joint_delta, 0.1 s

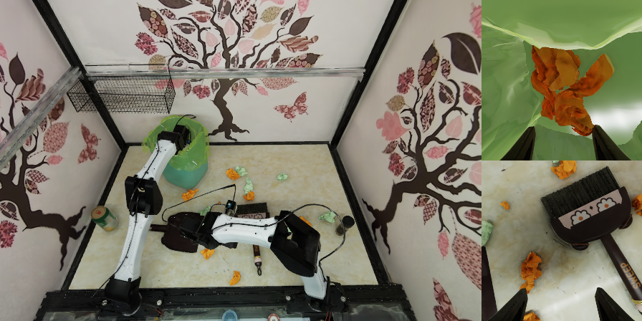R joints 68 111 81 -61 32 90, 217 -10 90, 49 -22 -85, -38 -92 2, 70. L joints -11 153 151 -78 -9 10, 537 223 66, 20 14 -97, -34 -92 -21, 57. Camera -127 -53 901, 65 -1 -76, -2 -100 0

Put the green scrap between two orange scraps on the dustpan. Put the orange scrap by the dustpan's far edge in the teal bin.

R387500485592483341501 L494420465539471528501
